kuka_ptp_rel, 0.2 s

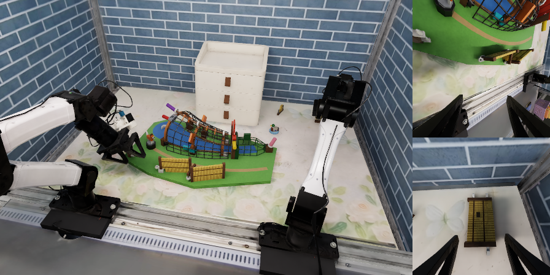R joints -15 141 110 -13 -10 -10, 621 -448 49, 72 -3 -70, -3 -100 0, 77. L joints -13 42 32 -61 29 -16, 125 193 121, 17 -55 -82, -9 -84 54, 75. Camera -467 -153 704, 77 15 -62, 20 -98 0

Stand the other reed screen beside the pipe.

R: PTP_REL {A1 -0.02, A2 0.02, A3 -0.09, A4 0.03, A5 -0.01, A6 -0.02}
R: GRIP(77.3)
L: GRIP(75.2)
